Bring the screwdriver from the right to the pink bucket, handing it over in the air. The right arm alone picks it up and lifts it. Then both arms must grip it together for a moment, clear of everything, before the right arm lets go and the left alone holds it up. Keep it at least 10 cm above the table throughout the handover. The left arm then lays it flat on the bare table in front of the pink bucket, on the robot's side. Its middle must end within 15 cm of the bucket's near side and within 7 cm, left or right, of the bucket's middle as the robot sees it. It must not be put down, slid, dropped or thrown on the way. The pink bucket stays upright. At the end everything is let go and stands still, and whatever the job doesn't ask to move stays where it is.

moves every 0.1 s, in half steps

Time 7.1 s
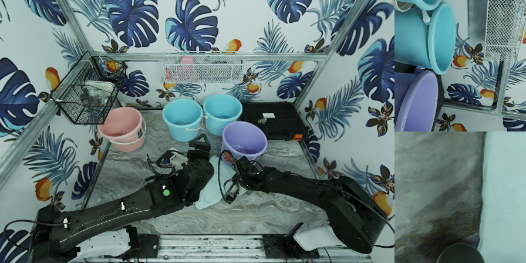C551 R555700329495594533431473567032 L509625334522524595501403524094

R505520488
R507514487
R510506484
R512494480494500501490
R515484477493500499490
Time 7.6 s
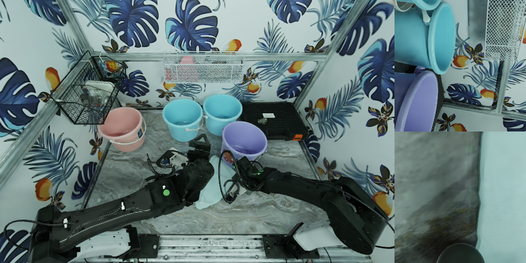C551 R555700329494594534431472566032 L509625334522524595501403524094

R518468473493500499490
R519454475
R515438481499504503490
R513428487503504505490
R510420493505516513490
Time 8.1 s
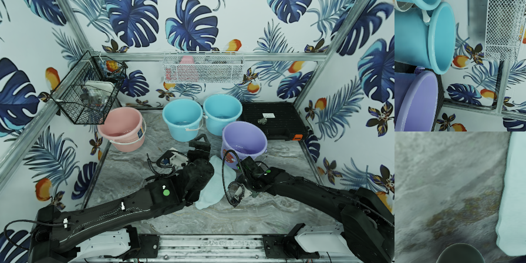C551 R559694324495595530431475568032 L509625334522524595501403524094

R507418496506528521490
R506418499507538528490
R504418498505546531490
R503418501505548536490
R499416503506550538490
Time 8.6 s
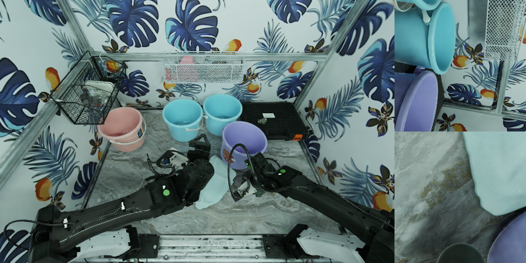C551 R560682323489593534450465580032 L509625334522524595501403524094

R498434505506538529490
R496452504504526521490
R496468506504516512490
R496474506505510509490
R494472510506508508490
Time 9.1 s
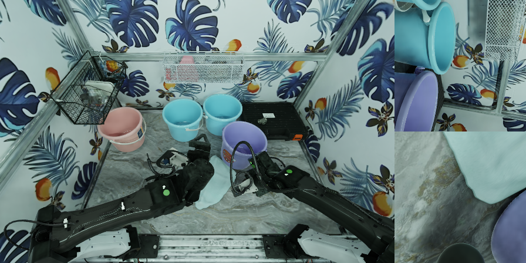C551 R560679322487593534463463585032 L509625334522524595501403524094

R493470513507506510490
R495472512508504507490
R496478509507502505490
R498490505
hold
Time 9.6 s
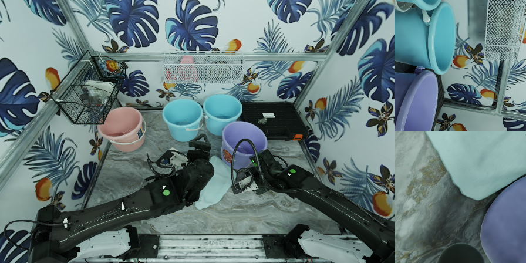C551 R560675323484591538466459585032 L509625334522524595501403524094

hold
hold
R499482503501512511490
R499462503501526520490
R498444505501536529490
R496436504501542533490
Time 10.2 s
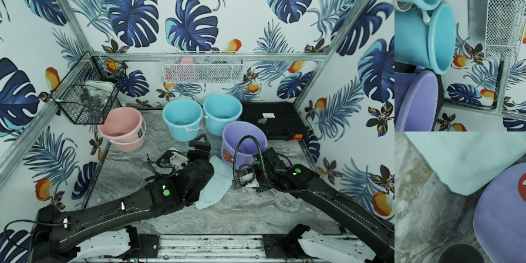C551 R559669324481589542480455587032 L509625334522524595501403524094

R496440504498542535490
R495446503494544537490
R492448506494544537490
R488446508494544537490
R486446512495542538490
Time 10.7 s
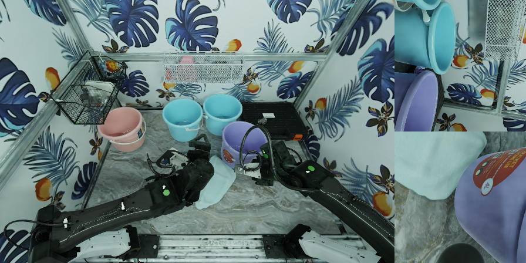C551 R558657327474584547513455588032 L509625334522524595501403524094

R483446515495542538490
R480448519494542541490
R478450522494542541490
R473454527492542542490
R471458531492542542490
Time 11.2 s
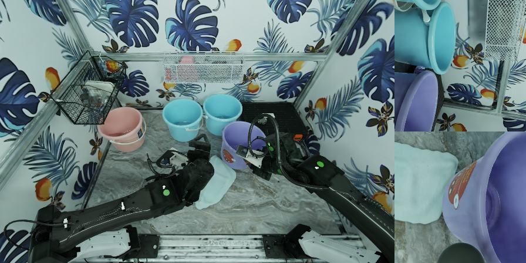C551 R554646331468578554546463581032 L509625334522524595501403524094

R465460533492542542490
R463458537495542543490
R457456540498540544490
R455456543498540546490
R458458541501540547490
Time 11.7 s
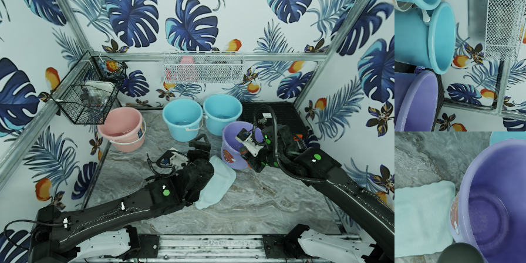C551 R548640336463573557571482568032 L509625334522524595501403524094

R460462540501540547490
R461466538501540547490
R461466538502542548490
R463464537503542550490
R465464538503540550490
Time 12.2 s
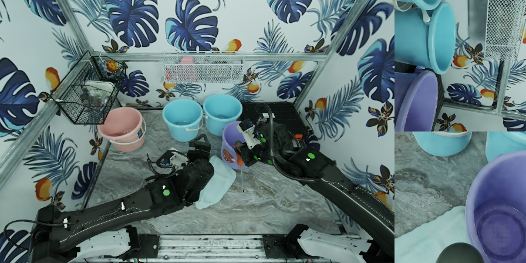C551 R543636340460566564587505550032 L509625334522524595501403524094

R467470537503540550490
R466476535502540548490
R465482533500538549490
R468488530500538549490
R472494530500538549490
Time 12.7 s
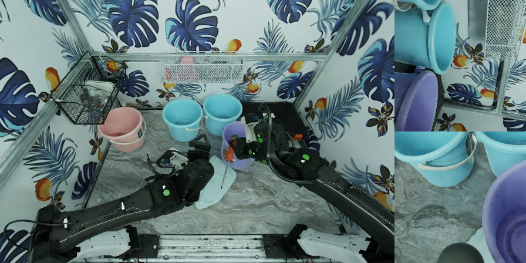C551 R538631344458556571590531530032 L509625334522524595501403524094

R473494527500538549490
R473490527501538551490
R475488526501538551490
R475488526502538553490
R477490525502538553490
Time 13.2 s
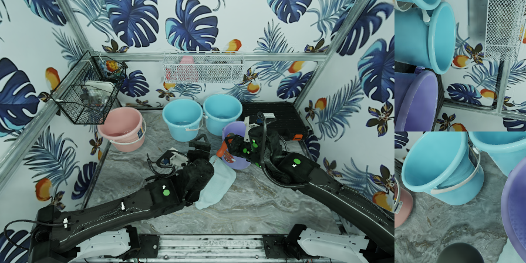C551 R534630346459547578582556510032 L509625334522524595501403524094

R479492524502538553490
R482492522502538553490
R483490520502538553490
R485490519502538553490
R485490519503538555490
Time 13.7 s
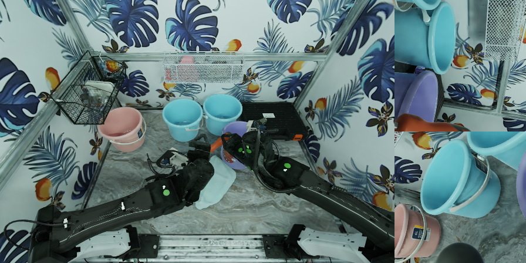C551 R531629348463538585563577493032 L509625334522524595501403524094

R487492518503538555490
R488494517502538553490
R490494516502536553490
R492494515503536555490
R495496512503538555490
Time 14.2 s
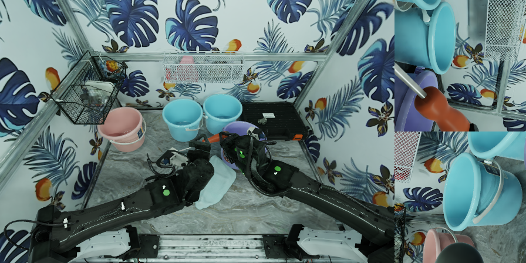C551 R528628349470530591535592482032 L509625334522524595501403524094

R494498510502538553490
R494498510500538554490
R498498510501534547490
R498498510502530539490
R501492506505522527490
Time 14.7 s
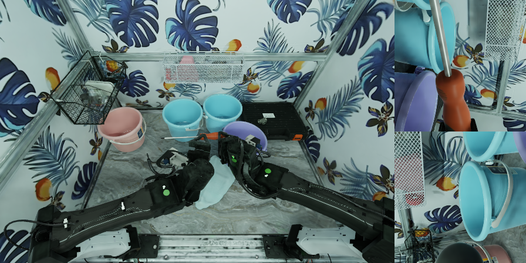C551 R527629350479526594507597475032 L509625334522524595501403524094

R500492504506514517490
R500490504505510511490
R500490504506508508490
R499492503507506505490
R499492503506506504490
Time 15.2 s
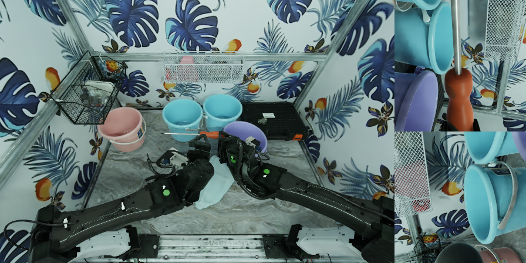C551 R527628350481524595501597476032 L509625334522524595501403524094

R497496504505504502490
hold
R501504502
hold
R501504497
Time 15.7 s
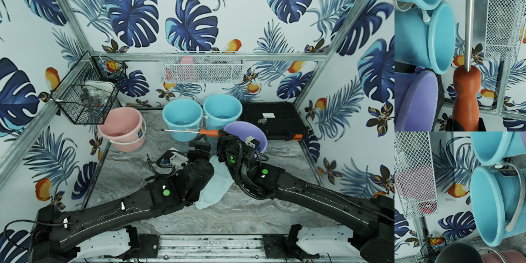C551 R527627351483521596499598478032 L509625334522524595501403524094

R501506497
R501508497
R501506497
hold
hold
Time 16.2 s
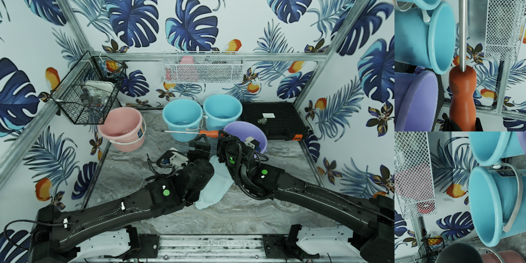C551 R527628351483522596500598478032 L509625334522524595501403524094

hold
L503504523500500500468
L506510546500500500468
L505508545500500500483
L508502547
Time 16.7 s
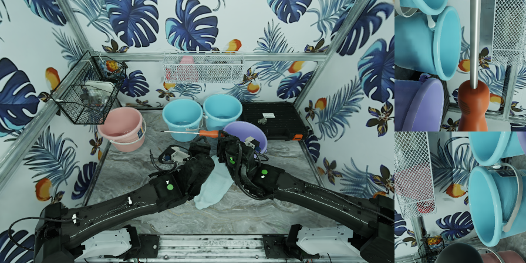C551 R527628351483522596500598478032 L509629339521526594504403526062

L512492541504502494500
L512488546505502493500
L511484544505502493500
L509478531507502492500
L509472527506502490500
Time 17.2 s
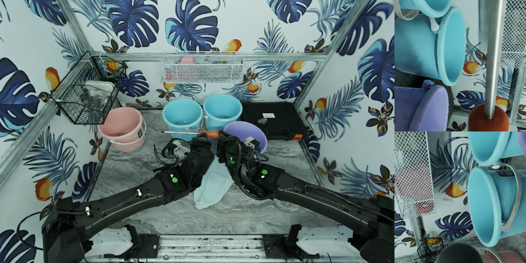C551 R527628350483522596500597478032 L511632346521527594505404527062

L508470525506500490500
L507472528506500490500
L507472528506500490500
L507472528506500490500
L508470525507498492500
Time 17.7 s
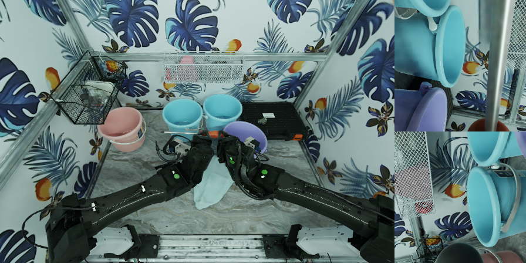C551 R527628350483522596501597478032 L512633349522527594505404527062

L505470520507498492460
L505470513507498492460
R499492503 L501476511504500494460
R500486504504502507490 L499484507503500496473
R500486504504502507490 L499484507503500496474
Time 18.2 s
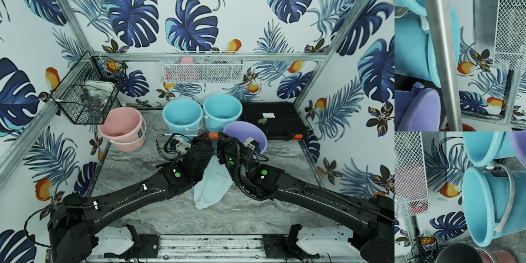C551 R527630350483524596503597476032 L512631350522525594503403525027

R500486504504502507490 L499484507503500496474
R500486504504502507490 L499484507
R499488503503500505490 L499486507
R499490503 L498490505502498495490
R498494501 L500492504499498494490
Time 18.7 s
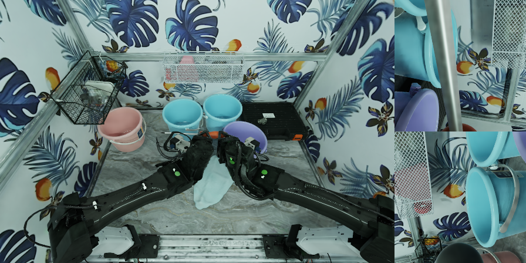C551 R527629350483523596501597477032 L512630351523524594505403524027

R498494501 L499494503499498494490
R498494501 L499494503499498494490
R497494499 L498496501499498494490
R497496499 L498496501501498493490
R497496499 L498496501501498493490
R497496499 L498496501502498495490
R497496499 L498496501500498496490
